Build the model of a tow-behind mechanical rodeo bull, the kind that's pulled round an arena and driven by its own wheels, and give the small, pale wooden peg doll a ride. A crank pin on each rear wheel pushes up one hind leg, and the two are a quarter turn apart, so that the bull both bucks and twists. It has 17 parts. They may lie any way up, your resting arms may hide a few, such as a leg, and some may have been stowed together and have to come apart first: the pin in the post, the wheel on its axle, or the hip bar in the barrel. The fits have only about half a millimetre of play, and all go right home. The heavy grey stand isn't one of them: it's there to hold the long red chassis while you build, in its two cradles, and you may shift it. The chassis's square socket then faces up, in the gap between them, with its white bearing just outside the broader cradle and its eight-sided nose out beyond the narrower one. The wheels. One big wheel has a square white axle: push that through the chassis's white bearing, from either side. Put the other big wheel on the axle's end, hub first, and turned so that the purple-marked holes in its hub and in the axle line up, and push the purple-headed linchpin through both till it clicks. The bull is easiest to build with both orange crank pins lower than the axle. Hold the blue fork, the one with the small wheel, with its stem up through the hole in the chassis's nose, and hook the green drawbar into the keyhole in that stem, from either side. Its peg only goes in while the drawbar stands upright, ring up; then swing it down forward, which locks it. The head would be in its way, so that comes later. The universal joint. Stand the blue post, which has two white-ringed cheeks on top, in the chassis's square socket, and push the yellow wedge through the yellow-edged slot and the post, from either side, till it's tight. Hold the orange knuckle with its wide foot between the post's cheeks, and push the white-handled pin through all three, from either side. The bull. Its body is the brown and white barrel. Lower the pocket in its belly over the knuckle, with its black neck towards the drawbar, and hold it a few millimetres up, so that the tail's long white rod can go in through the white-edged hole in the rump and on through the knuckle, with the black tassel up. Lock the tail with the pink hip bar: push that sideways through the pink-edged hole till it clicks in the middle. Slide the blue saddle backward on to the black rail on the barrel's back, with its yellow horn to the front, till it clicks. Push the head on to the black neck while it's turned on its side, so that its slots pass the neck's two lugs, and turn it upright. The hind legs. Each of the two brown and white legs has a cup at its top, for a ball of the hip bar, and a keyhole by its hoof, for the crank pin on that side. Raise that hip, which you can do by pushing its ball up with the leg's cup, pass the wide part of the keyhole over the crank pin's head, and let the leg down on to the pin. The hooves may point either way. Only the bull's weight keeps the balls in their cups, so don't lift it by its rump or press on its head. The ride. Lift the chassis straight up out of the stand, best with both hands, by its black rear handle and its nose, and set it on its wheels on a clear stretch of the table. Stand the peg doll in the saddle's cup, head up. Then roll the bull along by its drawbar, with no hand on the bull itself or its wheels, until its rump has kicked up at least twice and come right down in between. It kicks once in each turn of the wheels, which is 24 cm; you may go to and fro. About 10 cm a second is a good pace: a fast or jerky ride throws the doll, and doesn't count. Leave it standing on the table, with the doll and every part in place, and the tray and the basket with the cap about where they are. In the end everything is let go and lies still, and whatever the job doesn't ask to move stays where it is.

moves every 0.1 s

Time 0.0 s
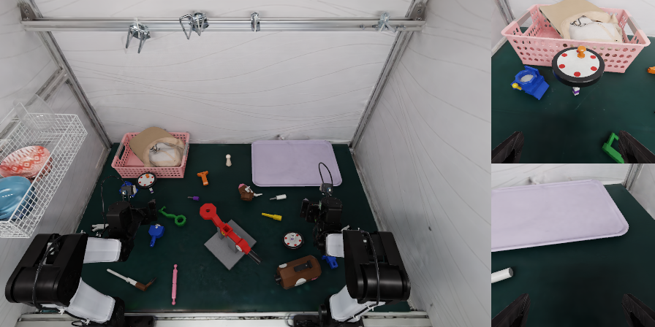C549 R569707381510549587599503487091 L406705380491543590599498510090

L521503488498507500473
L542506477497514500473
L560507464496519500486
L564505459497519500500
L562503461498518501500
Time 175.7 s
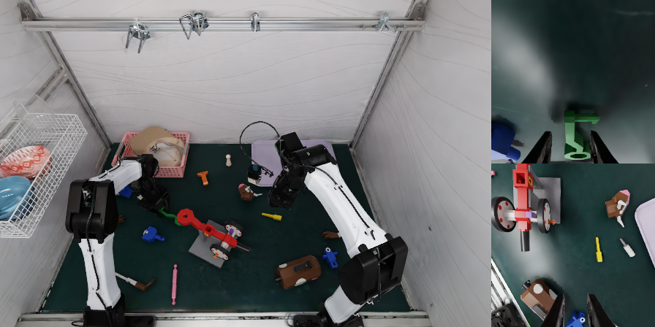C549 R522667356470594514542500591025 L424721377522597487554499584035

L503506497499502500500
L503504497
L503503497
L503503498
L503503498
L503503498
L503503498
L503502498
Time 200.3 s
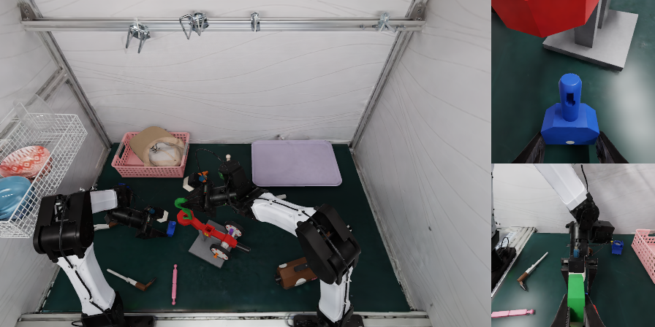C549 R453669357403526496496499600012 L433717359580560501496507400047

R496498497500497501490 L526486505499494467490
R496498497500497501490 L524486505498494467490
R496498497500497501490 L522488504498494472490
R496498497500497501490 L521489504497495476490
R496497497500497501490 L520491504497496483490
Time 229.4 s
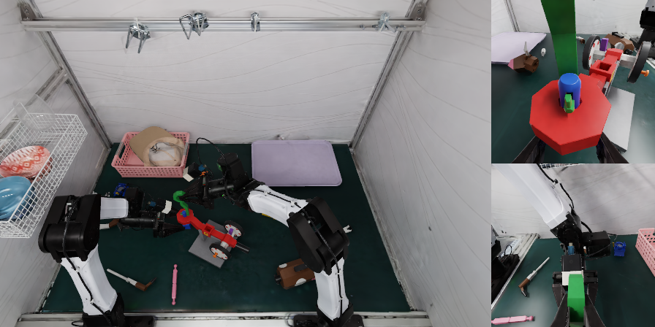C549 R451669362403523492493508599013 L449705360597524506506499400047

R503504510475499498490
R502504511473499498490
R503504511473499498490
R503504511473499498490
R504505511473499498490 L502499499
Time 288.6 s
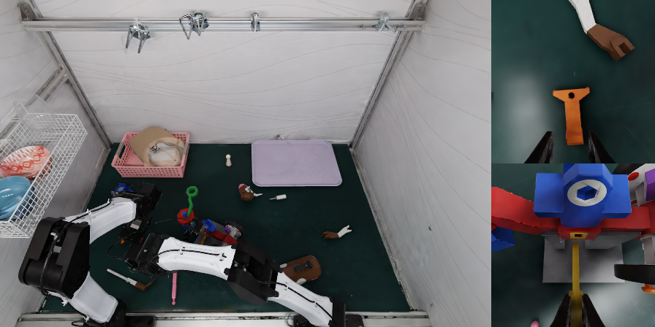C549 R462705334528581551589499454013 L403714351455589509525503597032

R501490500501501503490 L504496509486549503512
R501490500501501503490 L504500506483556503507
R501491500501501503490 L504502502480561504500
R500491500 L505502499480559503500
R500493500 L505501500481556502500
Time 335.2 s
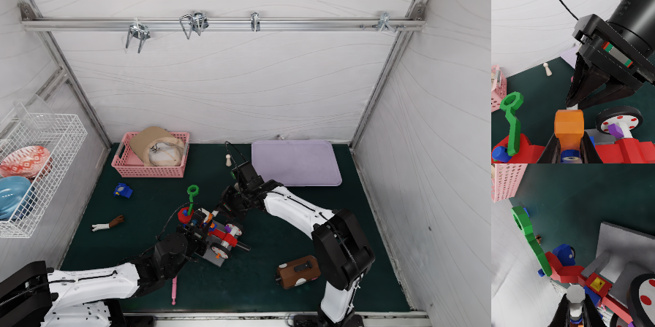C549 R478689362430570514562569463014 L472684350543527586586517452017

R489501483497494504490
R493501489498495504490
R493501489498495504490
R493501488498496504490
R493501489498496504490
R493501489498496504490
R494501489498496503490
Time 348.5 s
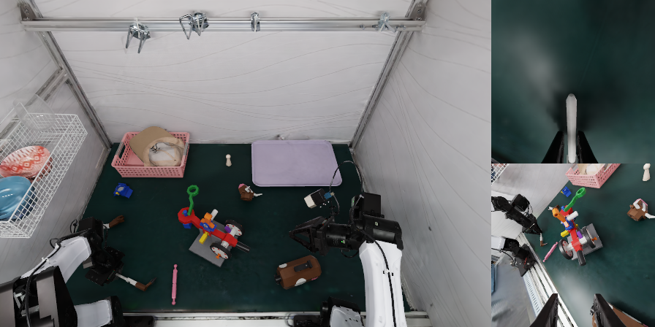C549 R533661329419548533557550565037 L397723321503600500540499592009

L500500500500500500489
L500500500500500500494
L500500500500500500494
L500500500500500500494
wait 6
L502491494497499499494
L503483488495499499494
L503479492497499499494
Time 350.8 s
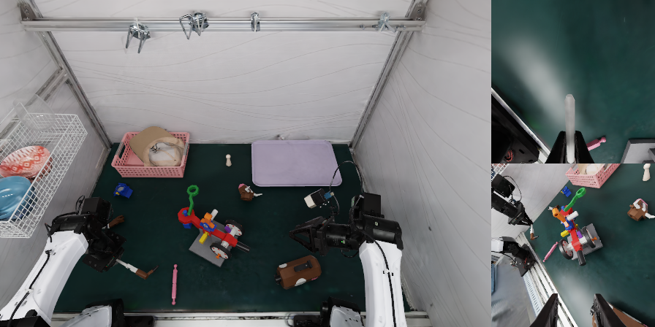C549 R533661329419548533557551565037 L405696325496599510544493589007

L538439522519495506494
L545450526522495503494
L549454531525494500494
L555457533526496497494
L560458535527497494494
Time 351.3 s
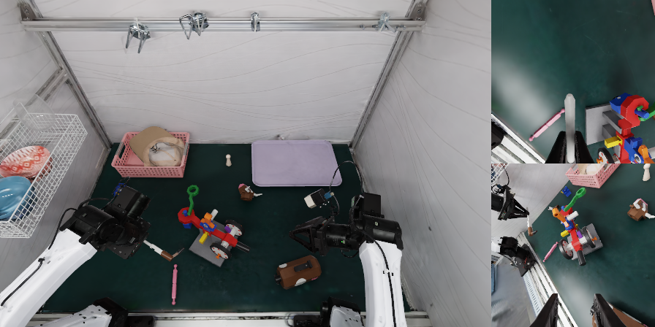C549 R533661329419548533557551565037 L428678334496593536552471581007

L563458535527499490494
L564458534527501488494
L565456533526502484494
L568453533525504482494
L571452533524505478494
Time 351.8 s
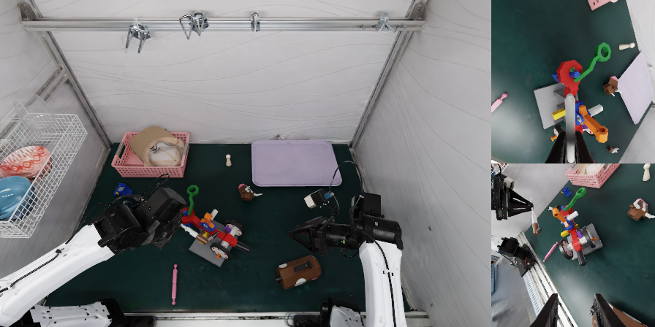C549 R533661329419548533557551565037 L454668342512581558553446565007

L574450532523507475494
L579453529522508471494
L583453527520510468494
L587461523518511465494
L589469519516512463494
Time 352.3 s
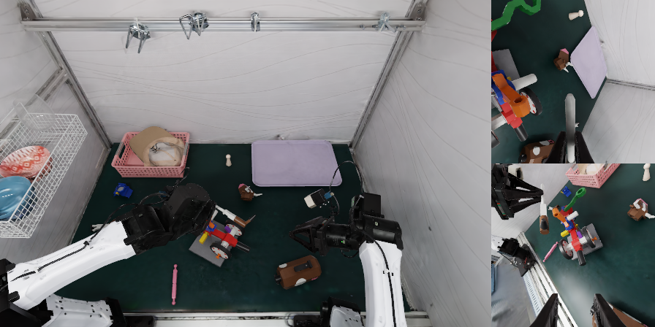C549 R533661329419548533557551565037 L482660350539561569540421547007

L578487513511511468494
L566501508507509474494
L546504505504506482494
L533503502503505487494
L520496501503503491494
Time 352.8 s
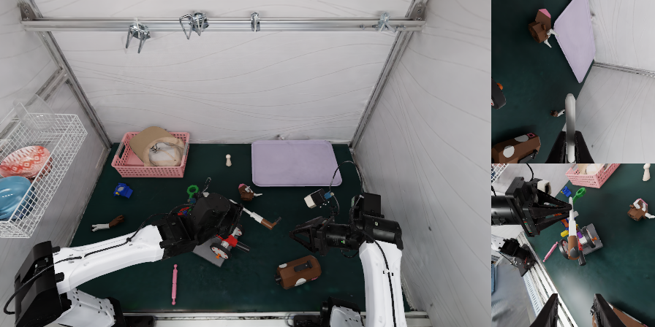C549 R533661329419548533557551565037 L499669352553552567529415543007

L514493501503503494494
L510492500503502495494
L508492500502502496494
L508492500502502496494
L507492501502502496494
L507492501502502496494
L508492501502502496494
L507492501502502496494
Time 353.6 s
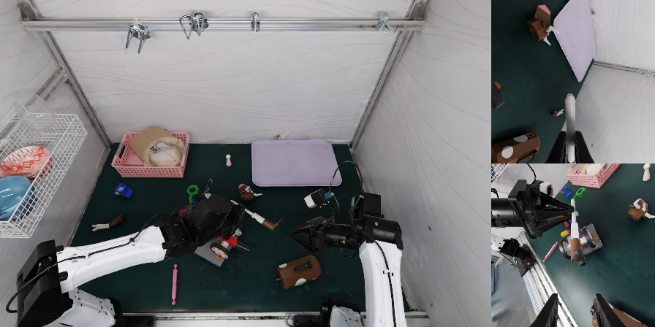C549 R533661329419548533557551565037 L500670351554552566529415543007

L507492501502502496494
L507492500502502497494
L506493500502502497494
L504495500
L503496500
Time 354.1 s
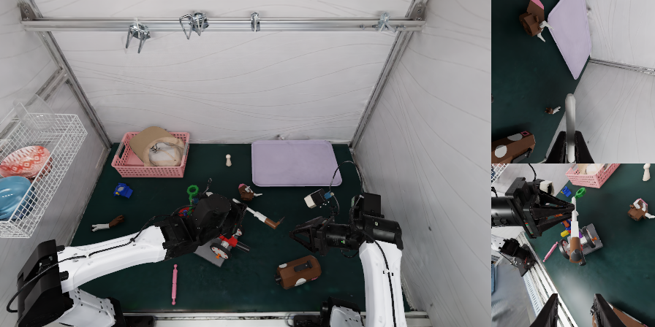C549 R533661329419548533557551565037 L502668352556549566526413542007

L501498500
hold
hold
hold
R493495518501503500500
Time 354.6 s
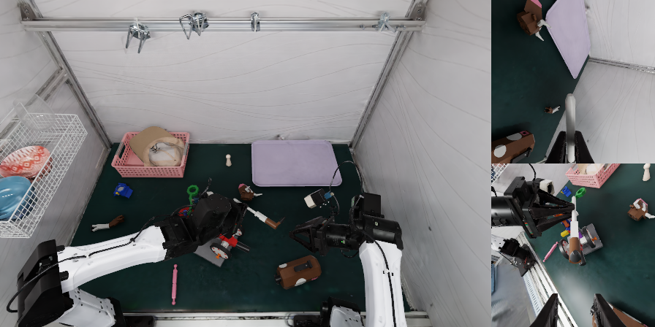C549 R533661330419548534557551565037 L502668352557548566527413541007

R487490535502506500500
R480494534503505499500
R480501528503505499500
R482507521503505499500
R483507517503505499500
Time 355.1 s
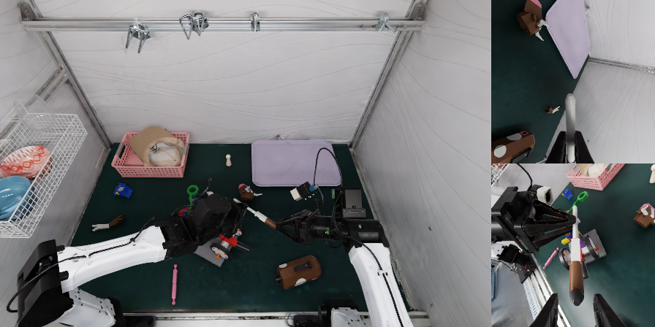C549 R525663335418548532556552565037 L502668352557548566527413541007

R485505516504504499500
R486503514504503499500
R490502512504503499500
R492501510504502499500
R495500507504501499500
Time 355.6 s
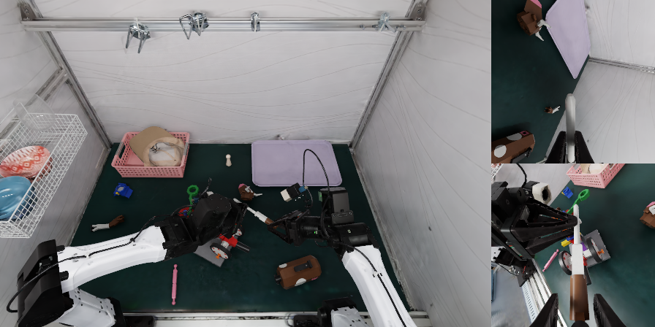C549 R519666337418548532555553564037 L502668352557548566527413541007

R496500504503500499500
R498499504503500498500
R499499505503501498500
R499499505503501498500
R499498505503501498500
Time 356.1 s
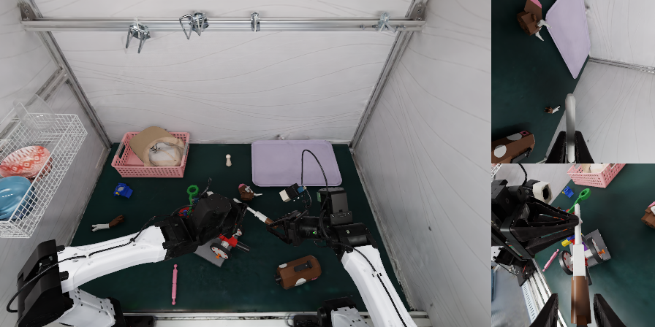C549 R519666337418548531555553565037 L502668352557548566527413541007

R499498505503501499500
R499498505503501499500
R500498505503501499500
R500498504
R500498503
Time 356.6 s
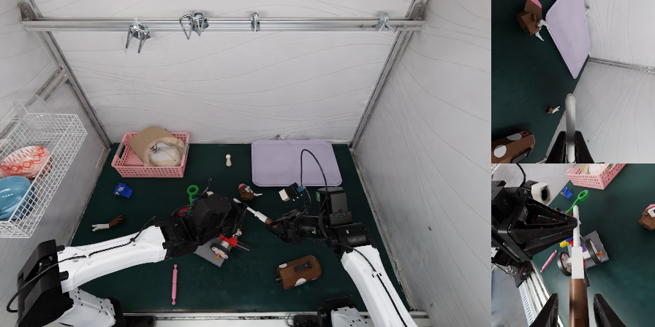C549 R519666337419548533556551565037 L502668352557548566527413541007

R500499502
hold
hold
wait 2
R501499501
hold
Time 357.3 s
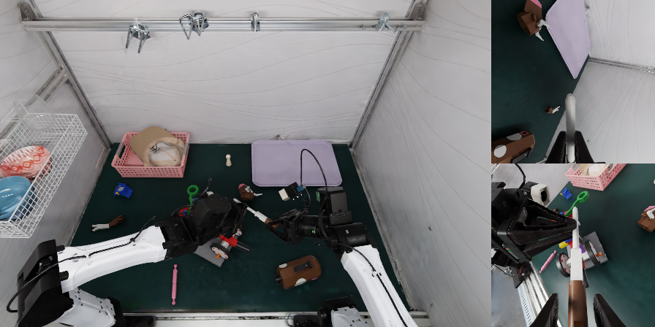C549 R519666338419548533556550566037 L502668352557548566527413541007

R502500501500500500463
R501499501500500500463
R501499500501500500485
R501499500501500500485
R501498500501500500485
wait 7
L500500500500500501516
L500500500500500501516
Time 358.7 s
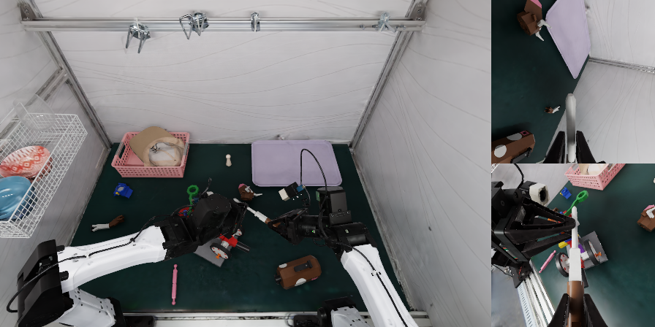C549 R519667338419549533557550565016 L502668352557549566527413541015

L500500500500500500512
hold
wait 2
L488495490500498502500
L476491480499497503500
L479488481500498501500
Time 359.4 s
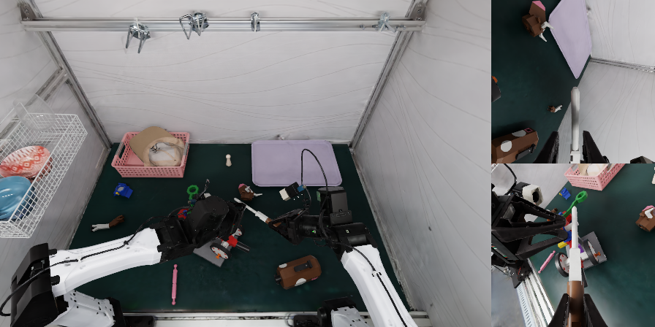C549 R519666338419549533557550565016 L499665348556549566528413541022

L487489487500499499500
R504499513515493499490 L495500493501500502500
R510499525529486498490 L498510492501501505500
R519503539539483496490 L496511487501502506500
R524506545544482495490 L493509485501502507500
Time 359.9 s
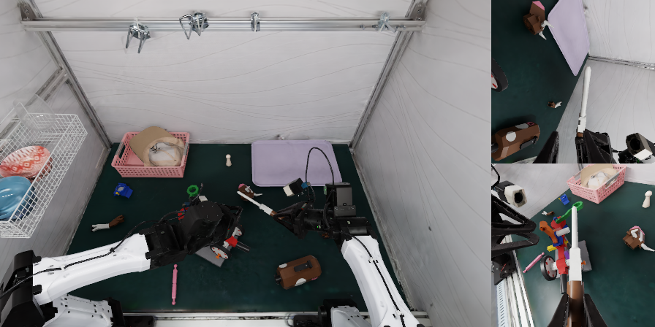C549 R524668346418544537552532579016 L497664344557549566529413539022

R525507545543483495490 L490507478504504509540
R524506544542484495490 L488506472506506511540
R519504538534487496490 L489514458511513519540
R516504532527489497490 L490521450516519526528
R508504516510495499490 L502525452519524527518
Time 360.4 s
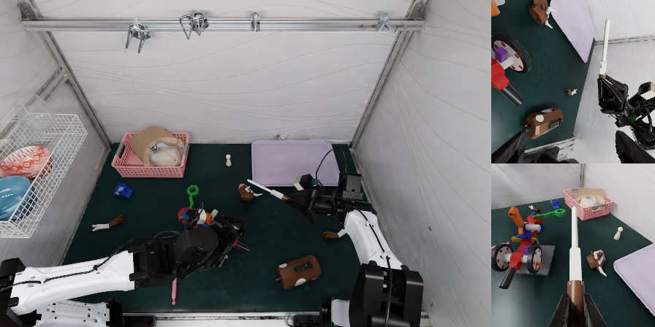C549 R534672362416535541542496591016 L496667328560551561548415523087

R502505504495501502490 L512525460520527527500
R498504497493501503490 L520525471520528524500
R498502496495501502490 L526527477519530523500
R499502496496500502490 L527530481519530522500
R499502497496500502490 L528529482519530521500
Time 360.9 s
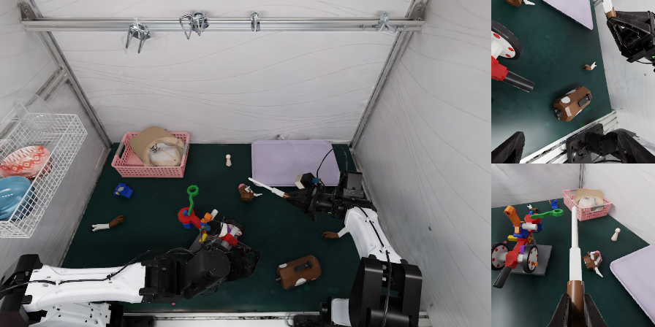C549 R535672363415534541542496591016 L502675317564556552571431488089

R499503497496500502490 L528528480519531519500
R498502497497500502490 L527528480519531518500
R498502497497500502490 L526527481519532518500
R499502497497500502490 L525526482519533517500
R499502497497500502490 L525525484520533516500
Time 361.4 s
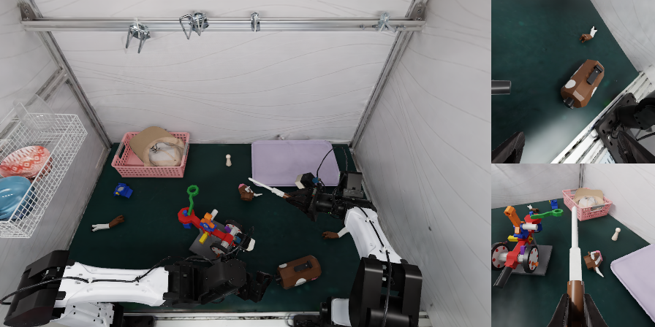C549 R535672363415534541542497591016 L510688311566564540573459444089

R499502497497500501490 L527522486520534514500
R498502497 L530520492520535512500
R499502497 L533518497520535511500
R500502498 L540519503520535509500
R500502498 L544521510520535508500
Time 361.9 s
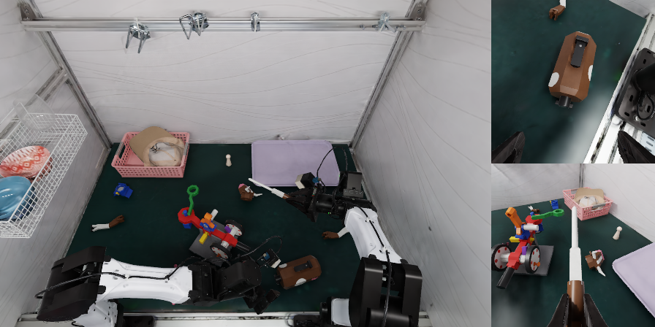C549 R535672363415535540543499590016 L520699309566569528548488413089

R499501499 L541521514515528506500
R499501499 L536519517511521504500
L528512515506512500500
L523508512503506498500
L518505508501504498500
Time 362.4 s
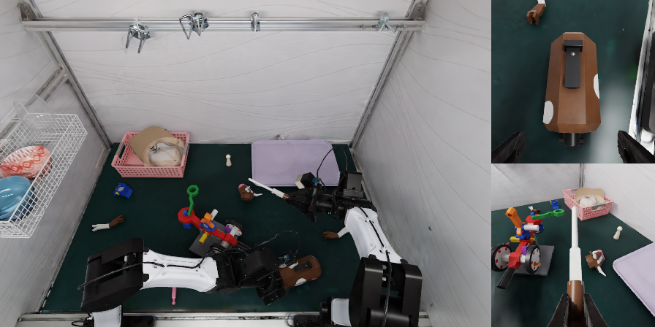C549 R534672363415535540543500590016 L528707315566572523533501406089

L516504506500503498500
L514503506500502498500
L511504505
L509504504
L507503504
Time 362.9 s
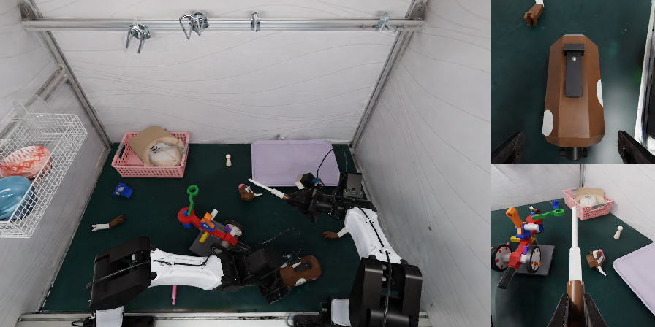C549 R534673363415535540543500590016 L531709316566572523531501405089

L508501503
L507501503
L507501502
L507501502
L506501502
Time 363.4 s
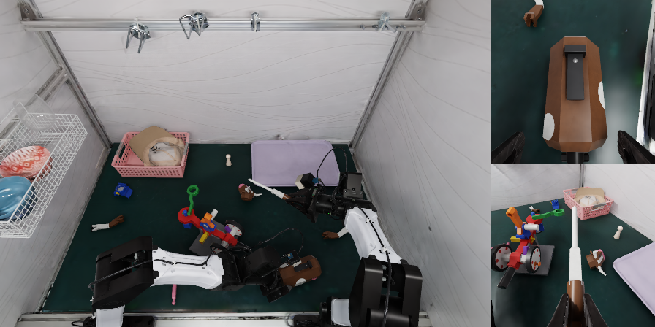C549 R534673363415535540543500590016 L532709317566571522531501405089

L505499501
L503498500
L502498500
hold
hold
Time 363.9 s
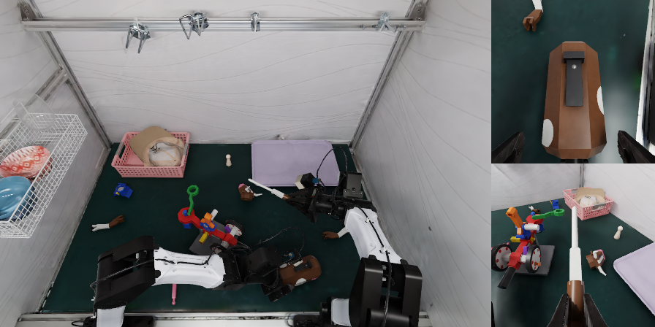C549 R534673363415535540543500590016 L533709317568570522530500405089

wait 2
L508509501501498501500
L517516503502497501500
L522522503502498501500
L522523503501499500500
L515515501
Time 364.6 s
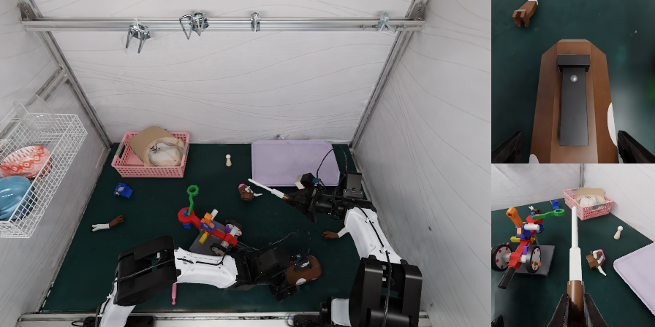C549 R534673363415535540543500590016 L539717319566572522531501405089

L511508501500499499500
L506502500
L505500499
L501501498500499500500
L500502498
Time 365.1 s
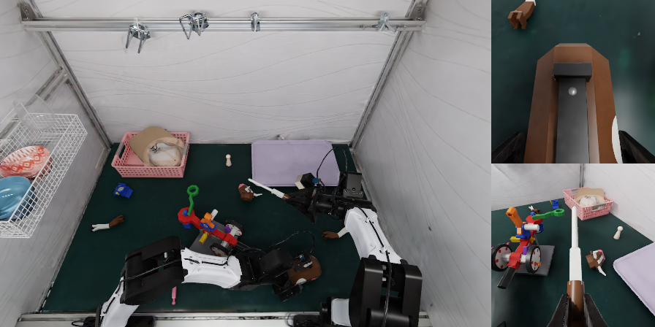C549 R534673363415535540543500590016 L541718319567571523531501405089

L500502498
L500502498
L499502498500499501460
L499502498500499501460
L499502498500499501460
L499502499500500501460
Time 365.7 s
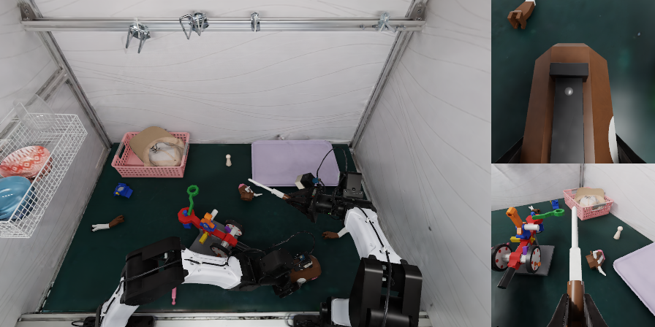C549 R534673363415535540543500590016 L541718319567571523531501405068

L499502499500500501460
L499502499500500501460
L499502499
L499502499
L499502500
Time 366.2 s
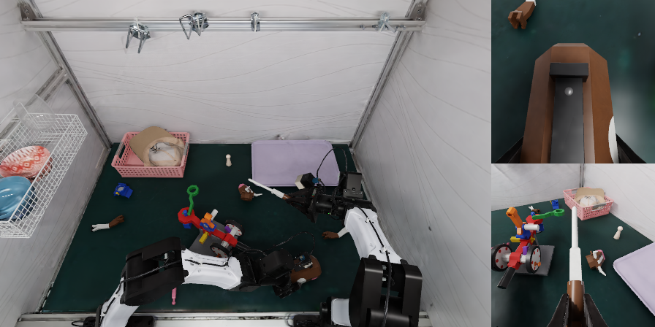C549 R534673363415535540543500590016 L541718319567571523532501405068

L499502500
L499502500
L499502500
L499502500
L499501500
L499502499
L498502500
L499502500
L499502499
L499502499
L490487499499502505490
L482473498498503508490
L465454500498514509490
L452437500498524507490
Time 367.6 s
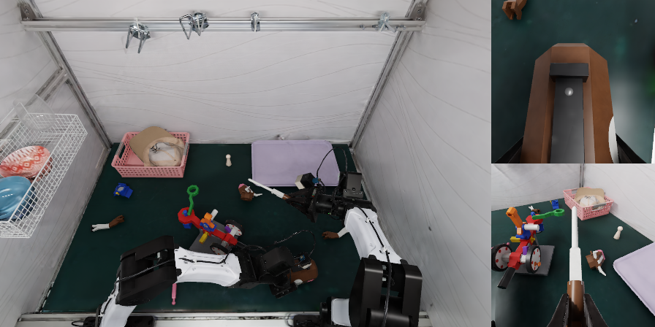C549 R534673363415535540543500590016 L538716318561576520528502404068

L447428508499527502490
L448426513500526498490
L448432509499526498490
L446439503498527500490
L447438502498528500490
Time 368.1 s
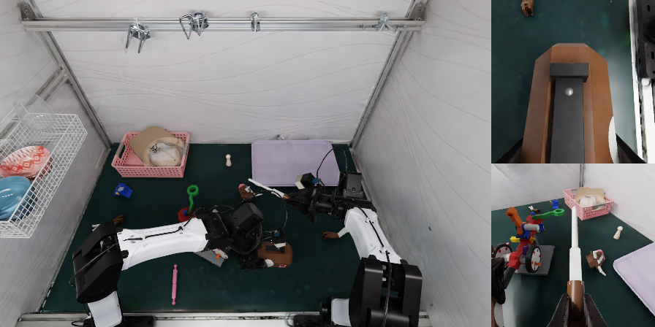C549 R534673363415535540543500590016 L514695327556583499501498400068

L448431503499528497490
L448428503499528495490
L446430501499529495490
R499507484501500501490 L443437498498530496490
R497513469502501501490 L441444496498530497490
